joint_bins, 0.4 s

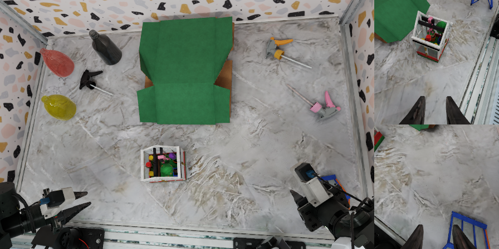R joints -53 63 53 -79 -36 -85, 172 -369 150, 48 34 -81, 55 -83 -3, 39. L joints -4 31 39 -65 41 43, 128 184 181, 37 -69 -62, -87 -49 3, 26. Camera 146 -210 844, 27 18 -95, 4 -98 -17

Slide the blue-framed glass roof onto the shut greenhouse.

91 140 129 141 134 123 109 126 127 128 129 126 125 74
